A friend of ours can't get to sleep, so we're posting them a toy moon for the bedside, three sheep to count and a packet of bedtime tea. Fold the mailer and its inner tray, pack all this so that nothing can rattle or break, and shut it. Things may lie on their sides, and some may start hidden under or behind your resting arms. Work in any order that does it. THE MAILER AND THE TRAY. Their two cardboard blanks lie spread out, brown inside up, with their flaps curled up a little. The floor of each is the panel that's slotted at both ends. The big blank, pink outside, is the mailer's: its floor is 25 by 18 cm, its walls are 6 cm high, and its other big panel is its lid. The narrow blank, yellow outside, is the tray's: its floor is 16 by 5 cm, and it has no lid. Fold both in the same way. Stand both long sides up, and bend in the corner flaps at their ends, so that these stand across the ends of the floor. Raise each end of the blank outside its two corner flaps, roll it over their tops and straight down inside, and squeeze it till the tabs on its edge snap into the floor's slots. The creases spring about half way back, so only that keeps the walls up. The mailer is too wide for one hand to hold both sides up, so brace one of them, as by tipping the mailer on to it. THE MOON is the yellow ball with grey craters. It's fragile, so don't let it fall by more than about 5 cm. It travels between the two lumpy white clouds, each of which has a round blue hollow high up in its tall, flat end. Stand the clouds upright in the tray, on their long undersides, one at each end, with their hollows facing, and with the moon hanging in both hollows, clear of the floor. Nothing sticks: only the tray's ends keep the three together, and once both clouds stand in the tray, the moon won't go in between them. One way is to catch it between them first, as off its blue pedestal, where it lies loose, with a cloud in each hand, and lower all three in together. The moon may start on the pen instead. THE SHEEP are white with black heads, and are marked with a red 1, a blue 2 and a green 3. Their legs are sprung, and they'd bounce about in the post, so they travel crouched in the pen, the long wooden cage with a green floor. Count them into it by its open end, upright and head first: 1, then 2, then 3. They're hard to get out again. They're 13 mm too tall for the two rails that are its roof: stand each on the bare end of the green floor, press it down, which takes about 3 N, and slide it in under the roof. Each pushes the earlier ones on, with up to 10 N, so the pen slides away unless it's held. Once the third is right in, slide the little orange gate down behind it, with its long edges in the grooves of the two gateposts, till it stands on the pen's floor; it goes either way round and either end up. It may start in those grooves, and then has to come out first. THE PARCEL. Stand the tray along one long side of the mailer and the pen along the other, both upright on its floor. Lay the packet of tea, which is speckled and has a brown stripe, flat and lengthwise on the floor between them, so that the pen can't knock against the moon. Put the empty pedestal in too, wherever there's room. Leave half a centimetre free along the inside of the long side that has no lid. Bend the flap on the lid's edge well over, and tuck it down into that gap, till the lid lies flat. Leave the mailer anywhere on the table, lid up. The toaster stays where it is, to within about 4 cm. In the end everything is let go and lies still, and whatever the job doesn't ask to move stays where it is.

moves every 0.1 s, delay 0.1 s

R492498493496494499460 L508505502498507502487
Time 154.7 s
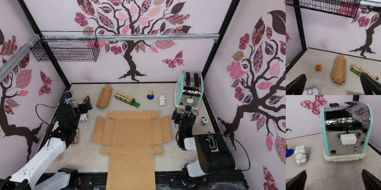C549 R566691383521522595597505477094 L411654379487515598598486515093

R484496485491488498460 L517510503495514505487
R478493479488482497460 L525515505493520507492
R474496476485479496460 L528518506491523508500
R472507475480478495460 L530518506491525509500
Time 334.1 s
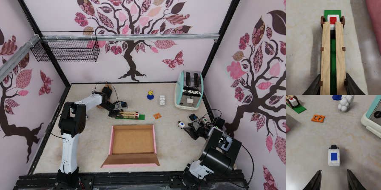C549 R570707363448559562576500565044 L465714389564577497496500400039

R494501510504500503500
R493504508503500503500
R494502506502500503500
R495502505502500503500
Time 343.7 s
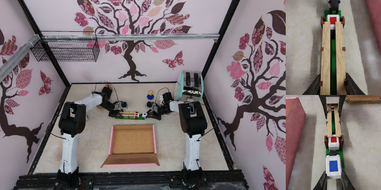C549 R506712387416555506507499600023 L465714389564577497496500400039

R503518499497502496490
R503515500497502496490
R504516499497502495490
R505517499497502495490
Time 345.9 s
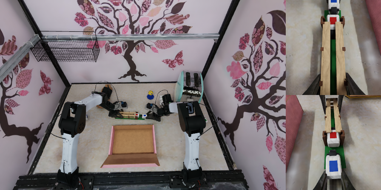C549 R505715387417555506507500600023 L465714389564577497496500400039

R488505504500501497490 L503499497499501499490
R487504503 L503499497
R486504502 L504498497
R482503501500500499490 L505498497499501498490
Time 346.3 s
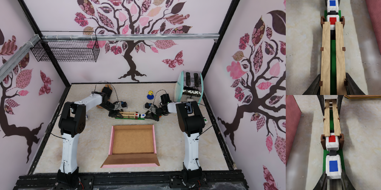C549 R503715388417555507508501600023 L465714389564577497496500400039

R479502502 L506497497
R478502501502499499490 L507497496499502497490
R483500505503500500490 L509498492498503497490
R486498508505501500490 L510498488496503497490
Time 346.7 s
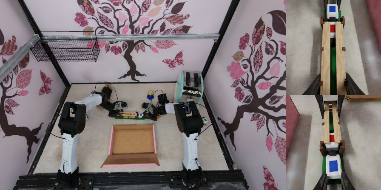C549 R498715388417556508508498600023 L465714389564577497496500400039

R489498508504501500490 L510498488496503497490
R489498507504500499490 L510498489496503497490
R489498505503500500490 L510497489497503497490
R487498504 L511497490497503496490
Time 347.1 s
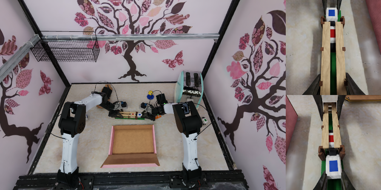C549 R497715388418556508508498600023 L465714389564577497496500400039

R484498501502499501490 L513496491498503496490
R481497499502497501490 L514495492498503495490
R481497499502497501490 L514495492498504495490
R479497497502496502490 L516494493499504494490
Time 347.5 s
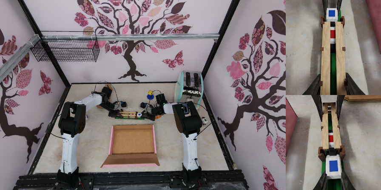C549 R496715388418556508509499600023 L465714389564577498496500400039

R477497496502496502490 L517493494500504494490
R479497495501496502490 L518492494500504494490
R483497494499496503490 L519491495500504493490
R484497493498496503490 L520491495500504493490
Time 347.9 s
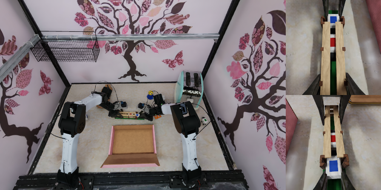C549 R493715388417556508507498600023 L465714389564577497496500400039

R482496491498495503490 L521490496501504492490
R483496491498496503490 L521490496501504492490
R485496491498496503490 L521490496501504492490
R486496491498496503490 L521490496501504492490
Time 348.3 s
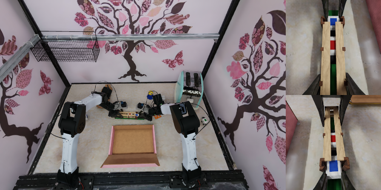C549 R491715388417556507508498600023 L465714389564577497496500400039

R487496491498496503490 L521490496501504492490
R487496491498495503490 L520490496501504493490
R487496491498495503490 L520490496501504493490
R487496491498495503490 L520490496501504492490
R487496491498495503490 L520490496501504492490
R487496491498496503490 L520490496501504493490
R494498495499498501540 L508495499500502497490
R500500500500500500540 L497501501500499501490
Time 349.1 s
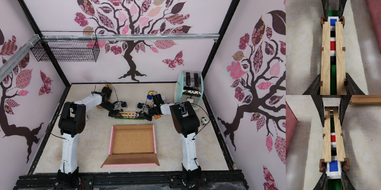C549 R491715388417556508508498600026 L465714389564577497496500400039

R500500499500500500540 L497500501
R497498499501499501534
R510484501502499502515 L497500501
R522474502502499502500 L497500501
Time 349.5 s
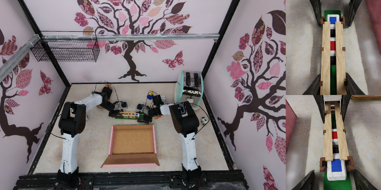C549 R492718387419558506508500600069 L465714389564577497496500400039

R526461501502499502500 L497500501
R528447501502500503500 L497500501
R524436502504499504500 L497500501
R516429503506500505500 L497500501
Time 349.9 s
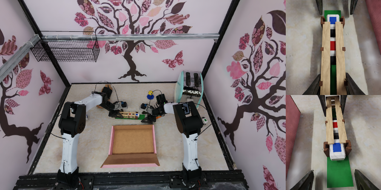C549 R501714386421560505509504599070 L465714389564577497496500400039

R513428503507501505500 L497500501
R518438500505509506500 L497500501
R524447500504515505500 L498500500
R530459500503521505500
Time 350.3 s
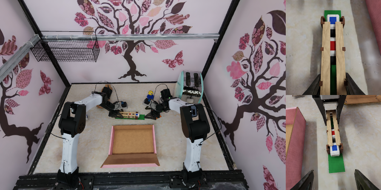C549 R508700384421560513519503598070 L465714389564577497496500400039

R532468503504524504500
R531472507505526504500
R531472510506527503500
R531470513507527503500
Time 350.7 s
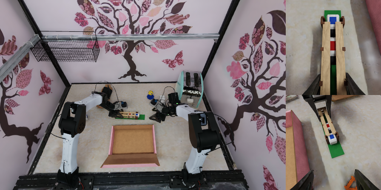C549 R516700381426562527539507592070 L465714389564577497496500400039

R531469514508528503500
R532469514508528503500
R532470513508528503500
R533470513509528503500
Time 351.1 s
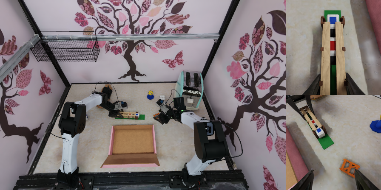C549 R527699380439564547565507576070 L465714389564577497496500400039

R534471512509528502500
R535471511509528502500
R535470511509528502500
R536471511508529502500
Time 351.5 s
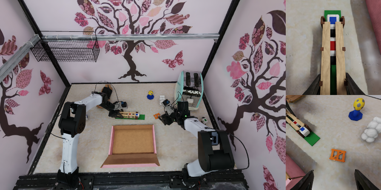C549 R536699380454565560583506556070 L465714389564577497496500400039

R536471510508529502500
R537472510508529502500
R538473508508529502500
R538473508509529501500
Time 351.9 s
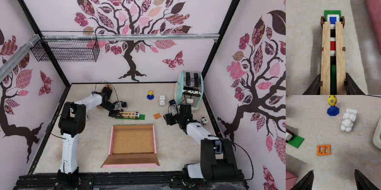C549 R546698379473567569595505531070 L465714389564577498496500400039

R538473507509529501500
R538473506509529501500
R539473505508529501500
R540475504508530501500
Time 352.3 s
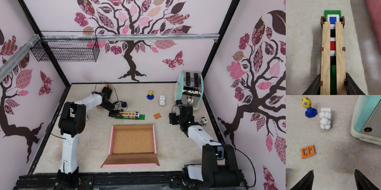C549 R556697379493567574600504506070 L465714389564577498496500400039

R540476502507530501500
R540476502507530501500
R540475501507530501500
R540473502508530500500
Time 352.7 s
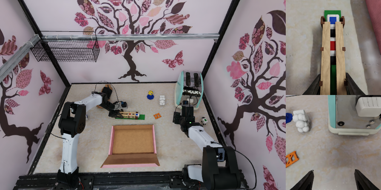C549 R566698376514570570598501478070 L465714389564577498496500400039

R540470504509530500500
R540469505509530500500
R541472505509530500500
R540475503508530499500
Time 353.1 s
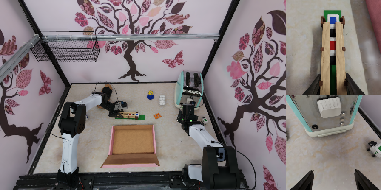C549 R575696376532569565590500456070 L465714389564577498496500400039

R540477501507530499500
R540476501507530499500
R540476501508531499500
R540478500508530499500
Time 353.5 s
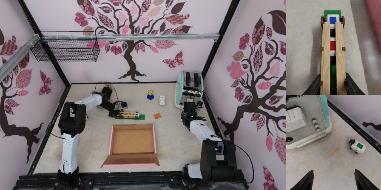C549 R586696374551570551572497431070 L465714389564577498496500400039

R540480499507529498500
R531480500507522498500
R526484502508519498500
R522487503508516498500
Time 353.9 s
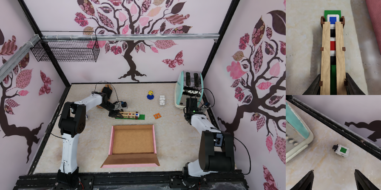C549 R594697373560570538557496418070 L465714389564577498496500400039

R520487505508514498500
R517488507508510498500
R514486509509506498500
R512487510509505498500
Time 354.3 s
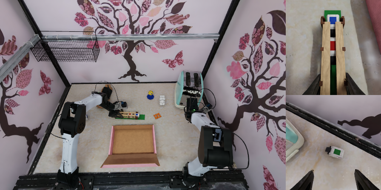C549 R597700372563570533551495414070 L465714389564577498496500400039

R512488511510504498500
R511490511509503498500
R511491510509503498500
R510492509508502498500
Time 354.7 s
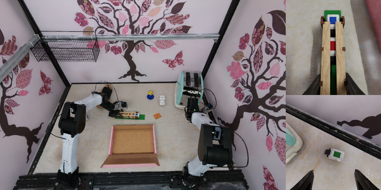C549 R598701373564570533550496413070 L465714389564577498496500400039

R508490508508502498500
R507487508507502498500
R507485508507502498500
R507485508507501498500
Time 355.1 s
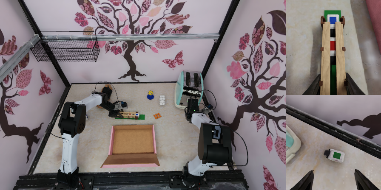C549 R598702373564570533549496413070 L465714389564577498496500400039

R506485508507501498500
R506484508507501498500
R506485507507502498500
R507485507507502498500
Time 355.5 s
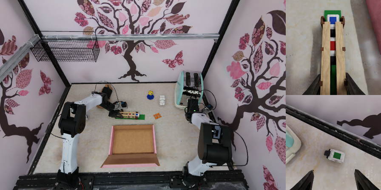C549 R598702373564569533549497413070 L465714389564577498496500400039

R506485507507501498500
R506485507507501498500
R506485507507501498500
R506485507507502498500
R506485507507502498500
R506485507507502498500
R506485507506501498500
R506485507506501498500
R506486506506501498500
R506486506506501498500
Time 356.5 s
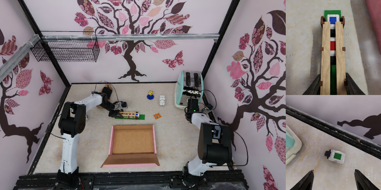C549 R598702374564569534549497413070 L465714389564577498496500400039

R506486506506501498500
R506486505505501498500
R505487505505501498500
R505487505505501498500
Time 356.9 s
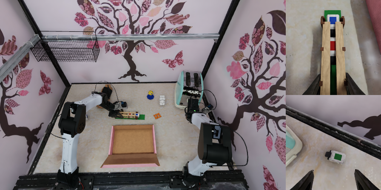C549 R599702374564569534549498413070 L465714389564577498496500400039

R505487505505501498500
R505487505505501498500
R505487505505501498500
R505488504505501498500
R504489503504501499500
R502490503503501499500
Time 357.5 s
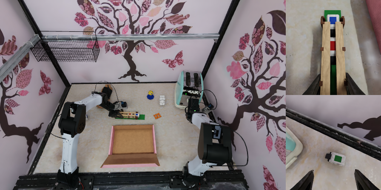C549 R600701375565568535548499412070 L465714389564577498496500400039

R501491502503500499500
R501491503
R501491503
R501491502
R500491502
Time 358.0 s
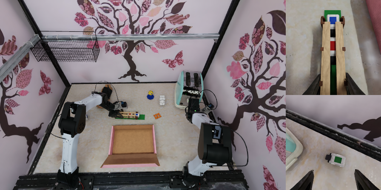C549 R600701375565567535548499412070 L465714389564577498496500400039

R505497503503507500500
R509504505503514500500
R512510506502520500500
R513517504501523501500
R512518500500521501500
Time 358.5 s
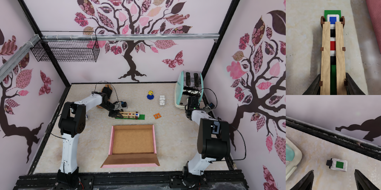C549 R603704378570567525533501406070 L465714389564577498496500400039

R511515498500519500500
R508509496500513500500
R507508495500509500500
R506508495500505500500
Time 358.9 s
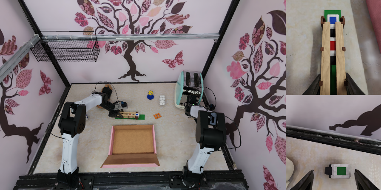C549 R605707378572567518523501403070 L465714389564577498496500400039

R506510497499504500500
R504510498
R504510498
R504509499
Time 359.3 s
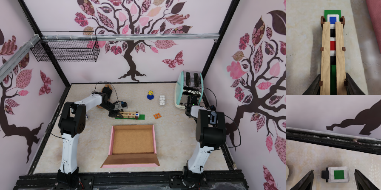C549 R606709378573567516521501402070 L465714389564577498496500400039

R505511499
R505512499
R503510498
R501508497
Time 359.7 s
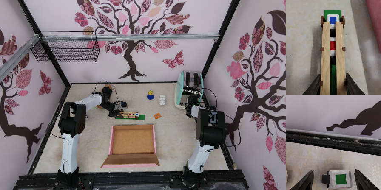C549 R608710378573566516519503402070 L465714389564577498496500400039

R500507496
R500507496
R500507495
R500507495
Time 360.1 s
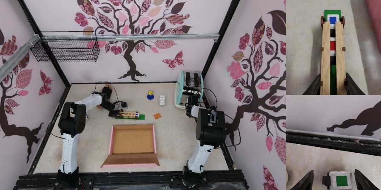C549 R608710379573566517519504402070 L465714389564577498496500400039

R500508495
R500508495497500500500
R500508495497500500500
R499508495497500500500
R499507495497500500500
R500507495496500500500
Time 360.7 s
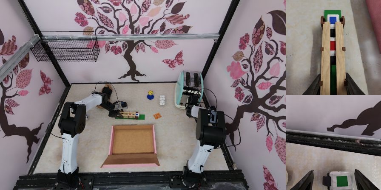C549 R608710379573566517519504402070 L465714389564577498496500400039

R499507494496500500500
R499507495496500500500
R500507494496500500500
R500507494496500500500
R500507494496500500500
R499507495497500500500
R499507495497500500500
R500506495497500500500
R500505496
R500505496
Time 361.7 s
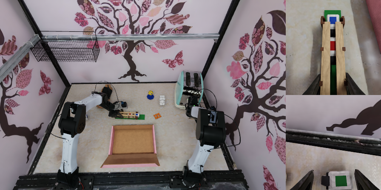C549 R608711378573566517520503402070 L465714389564577498496500400039

R500505496
R500505496
R500505497
R500508495496501500500
R499510494495501500500
R499511493495501500500
R499507494496500500500
R499504495
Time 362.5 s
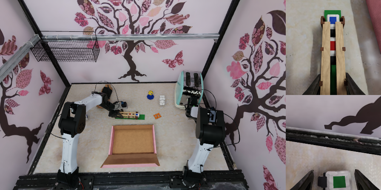C549 R608713377573566515519500402070 L465714389564577498496500400039

R499500498499500500500
R500495501501500500500
R500495501
R500495501
R500495501
R500495501
R500495501
R500495501
R500496501
R500495501
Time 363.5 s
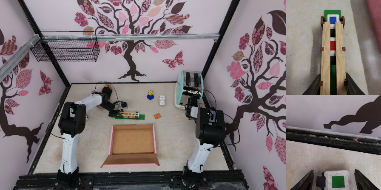C549 R608713377573567514519500402070 L465714389564577498496500400039

R500496501
R500496501
R500497502
R500497502
R500497502
R500497502
R500497502
R500497502
R500497501
R500497501
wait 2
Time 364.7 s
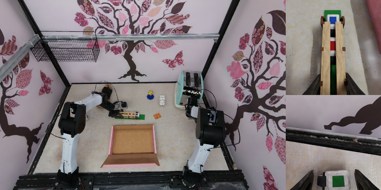C549 R608712377573566515519500402070 L465714389564577498496500400039

hold
hold
R500500501500500500468
R500500501501500500468
R500500500500500500479
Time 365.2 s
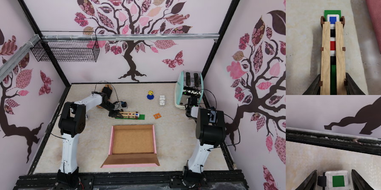C549 R608712377573566515519500402048 L465714389564577498496500400039

R500501500500500500491
R500501500500500500491
R500501500500500500491
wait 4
R491484496
R483467492500499500490
R470466490501493500490
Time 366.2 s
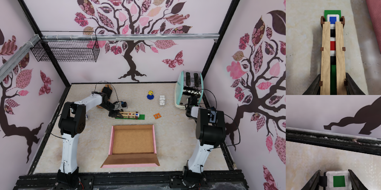C549 R607709376573567514519500402048 L465714389564577498496500400039

R460474491501487500490
R464493490498487500490
R463508486494486500490
R462512488494484500490
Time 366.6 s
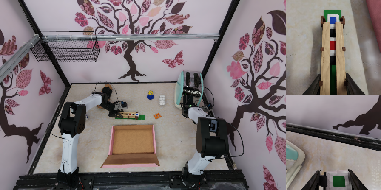C549 R594701375571565527534503406047 L465714389564577498496500400039

R464509490496485500490
R461505493498484500490
R459504495500483501490
R463507494499484501490
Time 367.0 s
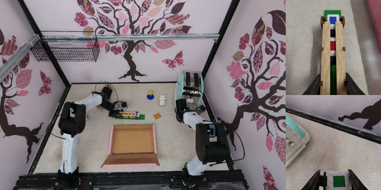C549 R584701372567565536547501412047 L465714389564577498496500400039

R463507494499483501490
R465508495499483501490
R466509496499484502490
R474515497499489502490
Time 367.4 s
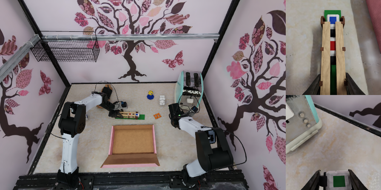C549 R572701370559565548562501422047 L465714389564577498496500400039

R483519499499493502490
R489522498498496502490
R492523499498497501490
R493524499497498501490
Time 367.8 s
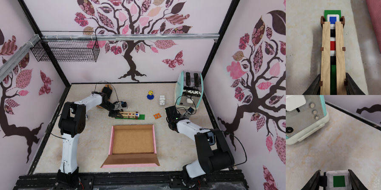C549 R570703370558564550564502424047 L465714389564577498496500400039

R494523498497498501490
R495519498498498501490
R496519498
R496520498
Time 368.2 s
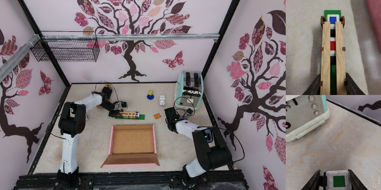C549 R569707371557564551565502424047 L465714389564577498496500400039

R496521498497498501490
R496518498497499501490
R496514498497499501490
R496513497497499501490
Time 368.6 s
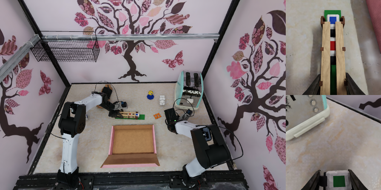C549 R569709371557565550565501424047 L465714389564577498496500400039

R496512497498498501490
R496512497498498501490
R496512497498498501490
R496512496497499501490
